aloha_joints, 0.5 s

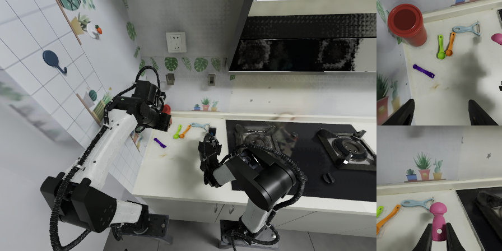R joints 38 100 27 60 44 9, 377 -69 114, 98 -13 -16, -13 -99 -1, 18. L joints -8 80 83 -61 2 4, 339 155 241, 52 -12 -85, -22 -98 0, 67. Camera -84 -16 718, 65 9 -75, 8 -100 -4
[-0.143, 1.392, 1.452, -1.070, 0.038, 0.069, 0.71, 0.660, 1.745, 0.475, 1.050, 0.775, 0.162, 0.19]

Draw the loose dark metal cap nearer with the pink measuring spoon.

[-0.143, 1.392, 1.452, -1.070, 0.038, 0.069, 0.72, 0.707, 1.819, 0.453, 1.142, 0.840, 0.182, 0.00]
